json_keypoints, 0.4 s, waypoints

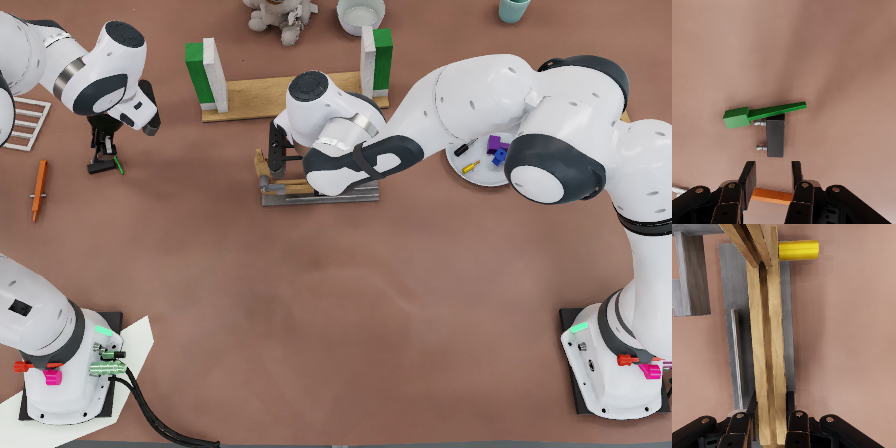R 345 35 20, 0 -1 -100, 100 1 0, 24. L 409 520 70, -14 43 -89, -95 -31 -1, 34. Camera -298 -1 1232, 41 1 -91, -1 -100 -1
{"right": {"points": [345.5, 36.0, 140.2, 323.2, 35.2, 20.3, 366.7, 35.5, 20.1]}, "left": {"points": [424.9, 467.9, 176.9, 382.8, 511.4, 69.9, 434.4, 528.3, 70.2]}}

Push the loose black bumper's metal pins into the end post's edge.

{"right": {"points": [345.4, 35.9, 140.2, 334.8, 35.2, 20.3, 354.8, 35.3, 20.2]}, "left": {"points": [428.3, 450.4, 163.5, 386.5, 501.3, 59.5, 439.3, 515.6, 59.7]}}
